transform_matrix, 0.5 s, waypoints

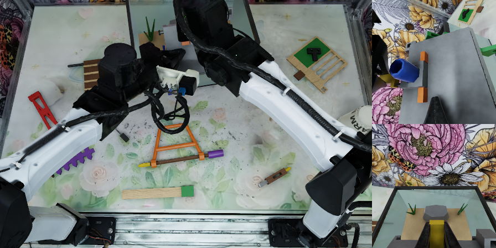R 471 -3 323, 91 17 -37, 18 -98 -1, 17. L 395 31 249, 69 -68 -25, -39 -5 -92, 0. Camera -1 3 844, 34 2 -94, 1 -100 -2
right matrix: 0.362 0.179 0.915 0.471 0.058 -0.984 0.170 -0.003 0.930 -0.008 -0.367 0.323; gripper: 0.017
left matrix: -0.616 -0.387 0.686 0.395 -0.729 -0.050 -0.683 0.031 0.298 -0.921 -0.252 0.249; gripper: 0.000

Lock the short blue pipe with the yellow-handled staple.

right matrix: 0.363 0.171 0.916 0.462 0.061 -0.985 0.160 -0.005 0.930 -0.002 -0.368 0.313; gripper: 0.000
left matrix: -0.616 -0.388 0.686 0.395 -0.729 -0.049 -0.683 0.030 0.299 -0.920 -0.252 0.248
